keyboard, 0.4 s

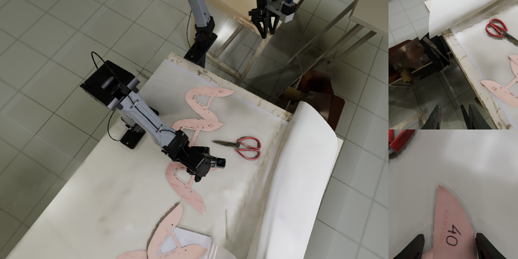R 51 770 104, 52 85 -6, -17 3 -99, 64. L 268 537 543, 30 78 -55, -87 -1 -50, 35. Camera 787, 0 95 31, 100 0 0

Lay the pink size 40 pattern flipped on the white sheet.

R> a12 r64 e1 j1
